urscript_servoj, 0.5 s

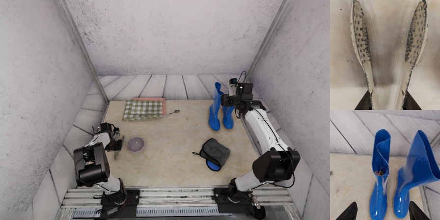R joints 1 88 89 -35 3 -5, 456 -318 313, 83 -6 -55, 0 -99 10, 68. L joints 18 89 47 -36 4 18, 279 378 30, 23 0 -97, -1 -100 0, 34. Camera -149 63 886, 67 0 -75, -1 -100 0
servoj([0.0088, 1.5409, 1.5489, -0.6067, 0.0511, -0.0945]) # right
rq_move(74) # right
servoj([0.3058, 1.5449, 0.8166, -0.6247, 0.0733, 0.3059]) # left
rq_move(163) # left

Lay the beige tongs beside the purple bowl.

rq_move(73) # right
servoj([0.3050, 1.5486, 0.7964, -0.5820, 0.0786, 0.3012]) # left
rq_move(229) # left
